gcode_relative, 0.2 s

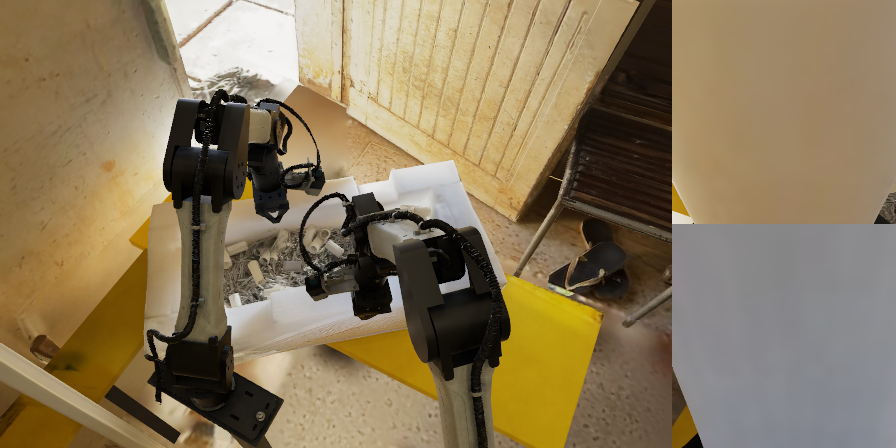R 283 85 113, -7 10 -99, 80 61 1, 69. L 388 347 113, 0 -4 -100, -80 -60 2, 58. Camera -98 -62 982, 49 26 -83, 47 -88 0

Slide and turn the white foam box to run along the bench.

T1 G91 G1 X0.5 Y-5.6 Z1.2 A0.2 B0.2 C-2.6 S28.1
T2 G91 G1 X12.2 Y-13.7 Z3.1 A-0.2 B-0.3 C-3.3 S17.2
